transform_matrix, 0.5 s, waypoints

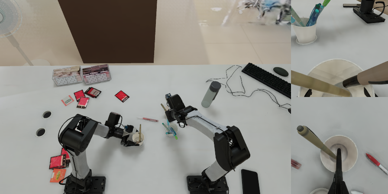R 366 -158 95, 53 4 -85, 31 -94 15, 8. L 226 43 41, -20 -93 -30, -98 21 1, 63. Camera -128 7 976, 57 -1 -82, -1 -100 0
right matrix: 0.787 0.313 0.531 0.366 0.346 -0.937 0.040 -0.158 0.511 0.153 -0.846 0.095; gripper: 0.008
left matrix: -0.056 -0.977 -0.203 0.226 -0.298 0.211 -0.931 0.043 0.953 0.009 -0.303 0.041; gripper: 0.063

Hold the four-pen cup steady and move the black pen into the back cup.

right matrix: 0.784 0.320 0.532 0.367 0.353 -0.935 0.042 -0.158 0.510 0.155 -0.846 0.093; gripper: 0.001
left matrix: -0.056 -0.977 -0.204 0.226 -0.298 0.211 -0.931 0.043 0.953 0.009 -0.303 0.041; gripper: 0.061
